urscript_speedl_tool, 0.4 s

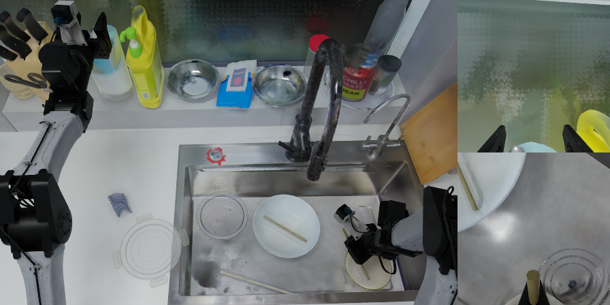R 342 993 335, -24 92 31, 81 2 58, 4. L -321 518 709, 7 -22 97, 100 -1 -7, 58. Camera 858, 0 84 54, 100 0 0

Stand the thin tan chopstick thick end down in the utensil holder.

speedl(in_tool([0.207, 0.001, -0.162, -0.24, 0.69, -0.69]), a=5) # right
rq_move(255) # right
speedl(in_tool([0.066, 0.089, -0.191, -0.33, -0.66, -0.46]), a=5) # left
rq_move(97) # left
